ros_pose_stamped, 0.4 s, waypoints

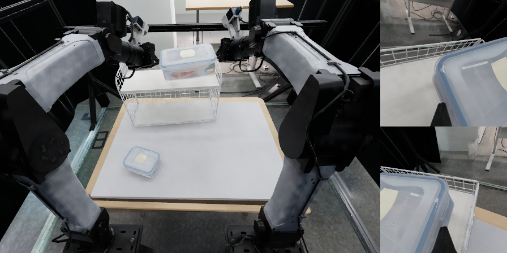R 516 -120 310, 68 53 -51, 46 -85 -27, 0. L 498 96 300, 69 -46 -56, -31 -89 34, 0. Camera -55 -34 585, 65 2 -76, 1 -100 -2
right_pose: {position: {x: 0.5162, y: -0.1196, z: 0.3099}, orientation: {x: -0.857, y: -0.148, z: -0.435, w: 0.232}}
right_gripper: {position: 0.0000}
left_pose: {position: {x: 0.4983, y: 0.0965, z: 0.2998}, orientation: {x: 0.880, y: -0.071, z: 0.412, w: 0.227}}
left_gripper: {position: 0.0000}

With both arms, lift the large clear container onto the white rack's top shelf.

right_pose: {position: {x: 0.5485, y: -0.0832, z: 0.3019}, orientation: {x: -0.836, y: -0.177, z: -0.452, w: 0.257}}
left_pose: {position: {x: 0.5255, y: 0.0675, z: 0.2952}, orientation: {x: 0.844, y: -0.133, z: 0.432, w: 0.287}}
